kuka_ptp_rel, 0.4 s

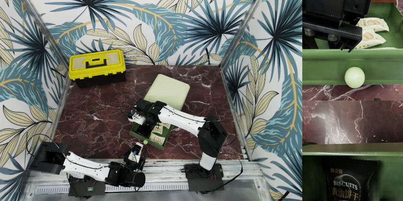R joints 52 102 79 -56 -15 -5, 192 14 105, -11 31 -95, 83 -49 -26, 52. L joints -101 77 27 -1 -66 -48, 101 25 113, 83 -42 -35, -46 -89 -1, 44. Camera -111 -10 962, 50 -2 -86, -3 -100 1

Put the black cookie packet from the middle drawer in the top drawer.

R: PTP_REL {A1 1.54, A2 -0.33, A3 -0.55, A4 0.97, A5 6.35, A6 0.30}
R: GRIP(52.3)
L: GRIP(43.4)
